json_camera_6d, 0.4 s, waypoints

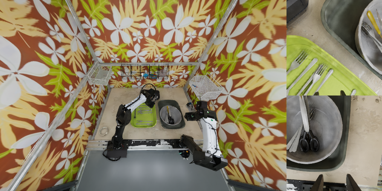R 399 193 727, -3 31 95, 100 -7 6, 34. L 89 115 881, 32 51 80, 66 49 -57, 32. Camera 893, 0 -63 -78
{"right": {"position": [0.399, 0.193, 0.727], "rotation": [-0.085, -0.947, 0.309, 0.996, -0.071, 0.058], "gripper": 0.034}, "left": {"position": [0.089, 0.115, 0.881], "rotation": [0.681, -0.711, 0.177, 0.659, 0.489, -0.572], "gripper": 0.032}}

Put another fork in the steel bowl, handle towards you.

{"right": {"position": [0.399, 0.193, 0.727], "rotation": [-0.086, -0.947, 0.310, 0.996, -0.071, 0.059], "gripper": 0.034}, "left": {"position": [0.017, 0.120, 0.903], "rotation": [0.925, -0.321, -0.201, 0.125, 0.760, -0.638], "gripper": 0.033}}
